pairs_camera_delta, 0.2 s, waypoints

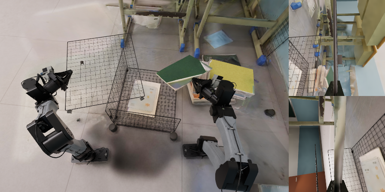R 259 -83 832, -46 -62 63, 19 63 76, 9. L -384 -124 824, 62 -69 36, 0 -47 -88, 3. Camera 960, 0 -46 -89

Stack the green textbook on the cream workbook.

R: position x=-72 y=+12 z=+33 rotation rx=-2.0 ry=-6.7 rz=-17.8 grip=-9 | L: position x=+0 y=+0 z=+0 grip=-3
